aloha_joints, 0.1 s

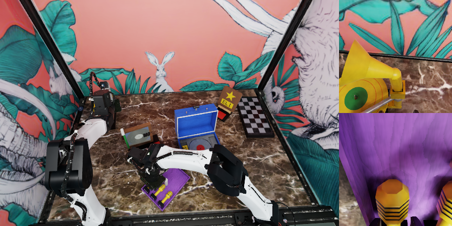R joints 66 132 106 -59 -12 112, 161 132 23, -16 16 -97, -71 -71 0, 24. L joints -1 104 70 9 -8 -3, 539 315 183, 90 11 -43, 12 -99 -1, 27. Camera -86 54 827, 63 -3 -78, -6 -100 -1
[-0.012, 1.823, 1.223, 0.163, -0.133, -0.056, 0.28, 1.159, 2.309, 1.849, -1.023, -0.203, 1.949, 0.25]

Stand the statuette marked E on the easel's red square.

[-0.012, 1.823, 1.223, 0.163, -0.133, -0.056, 0.28, 1.160, 2.311, 1.848, -1.016, -0.198, 1.955, 0.25]
